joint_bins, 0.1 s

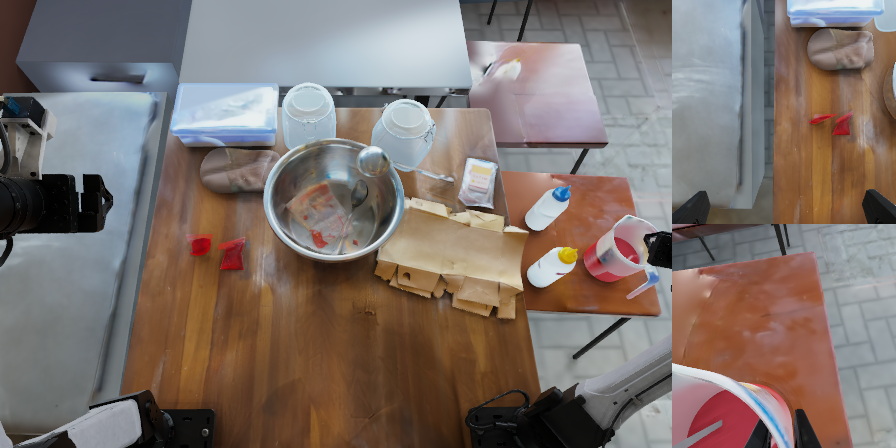R joints -54 137 80 -4 -31 -35, 368 -666 -47, 66 -4 -75, -15 -98 -9, 16. L joints 13 76 98 -84 6 12, 271 356 325, 48 0 -88, 0 -100 0, 95. Camera -2 24 861, 41 -2 -91, -1 -100 1

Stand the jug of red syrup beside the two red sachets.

128 125 129 123 130 128 0 128 128 128 128 128 128 255
